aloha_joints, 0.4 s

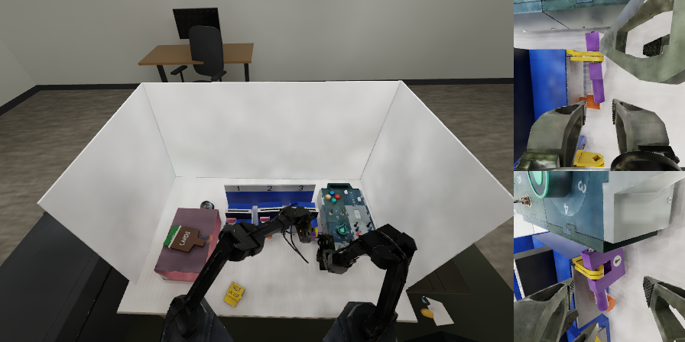R joints 25 15 65 34 -42 83, 330 -209 78, 75 -4 -66, -65 4 -75, 66. L joints -50 41 -16 -2 49 -137, 367 -145 93, 16 -20 -97, -99 3 -17, 28. Camera -123 36 1010, 69 4 -72, 3 -100 -3
[-0.866, 0.718, -0.276, -0.031, 0.858, -2.386, 0.42, 0.444, 0.270, 1.134, 0.594, -0.731, 1.454, 0.99]

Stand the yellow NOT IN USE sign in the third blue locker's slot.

[-0.826, 0.461, -0.012, -0.034, 0.898, -2.147, 0.42, 0.619, -0.060, 1.215, 0.597, -0.357, 1.380, 1.00]
